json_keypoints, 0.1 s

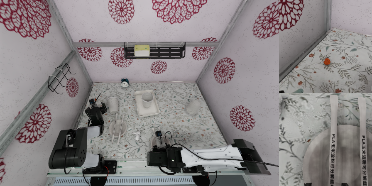R 98 -58 81, 52 10 -85, 20 -98 0, 34. L 382 397 126, 87 44 -24, 45 -89 -1, 91. Camera -54 60 800, 64 -1 -77, -1 -100 0
{"right": {"points": [35.3, -70.6, 182.2, 92.5, -31.7, 80.5, 103.4, -85.1, 80.7]}, "left": {"points": [278.4, 344.5, 154.6, 407.2, 347.6, 125.2, 357.4, 446.7, 126.8]}}

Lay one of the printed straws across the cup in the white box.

{"right": {"points": [38.8, -73.5, 186.2, 101.4, -36.0, 87.0, 110.9, -90.3, 87.9]}, "left": {"points": [278.4, 344.5, 154.7, 407.3, 347.6, 125.3, 357.4, 446.8, 126.9]}}
